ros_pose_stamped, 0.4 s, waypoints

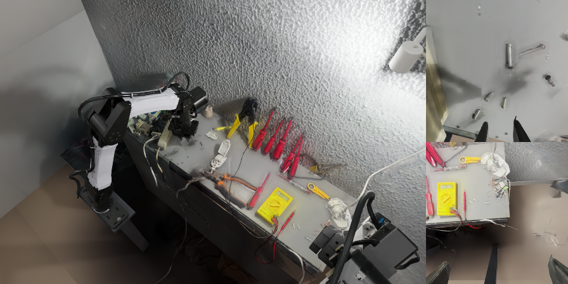R 274 -354 308, 46 2 -89, -1 -100 -3, 92. L 373 263 54, -1 0 -100, 44 -90 0, 21. Camera -19 -222 986, 41 35 -84, 66 -76 0
right_pose: {position: {x: 0.2740, y: -0.3540, z: 0.3079}, orientation: {x: -0.971, y: 0.010, z: -0.237, w: 0.012}}
right_gripper: {position: 0.0918}
left_pose: {position: {x: 0.3730, y: 0.2633, z: 0.0540}, orientation: {x: 0.974, y: 0.224, z: -0.003, w: 0.000}}
left_gripper: {position: 0.0207}

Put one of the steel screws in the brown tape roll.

left_pose: {position: {x: 0.3620, y: 0.2528, z: 0.0034}, orientation: {x: 0.974, y: 0.225, z: -0.009, w: -0.002}}
left_gripper: {position: 0.0199}
